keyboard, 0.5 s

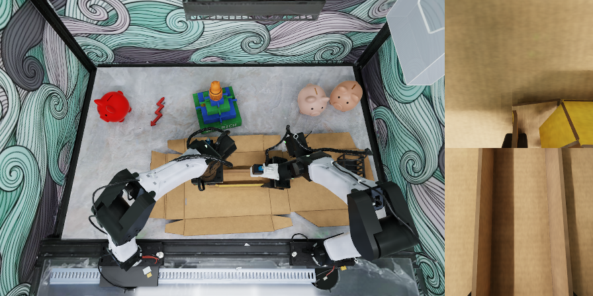R 143 871 213, -58 82 0, -1 -1 100, 56. L -49 865 205, -3 100 -2, 100 3 4, 3. Camera 893, 0 94 35, 100 0 0

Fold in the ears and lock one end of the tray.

R> a1 x1 L> d1 z15
